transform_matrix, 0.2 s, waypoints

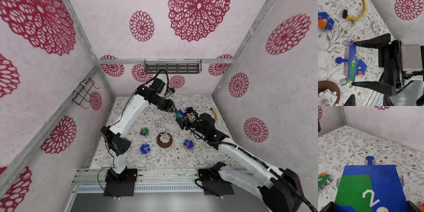R 311 -95 235, 72 61 -33, 64 -77 -3, 80. L 306 -35 319, -3 -76 -65, -59 -50 63, 33. Camera -56 59 799, 64 0 -77, 0 -100 0
right matrix: 0.272 0.635 0.723 0.311 0.191 -0.772 0.606 -0.095 0.943 -0.027 -0.332 0.235; gripper: 0.080
left matrix: 0.804 -0.594 -0.033 0.306 -0.404 -0.505 -0.763 -0.035 0.436 0.626 -0.646 0.319; gripper: 0.033

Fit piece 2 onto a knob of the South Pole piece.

right matrix: 0.270 0.638 0.721 0.311 0.196 -0.770 0.607 -0.095 0.943 -0.023 -0.333 0.235; gripper: 0.039
left matrix: 0.808 -0.588 -0.028 0.322 -0.399 -0.513 -0.760 -0.032 0.433 0.625 -0.649 0.288; gripper: 0.032
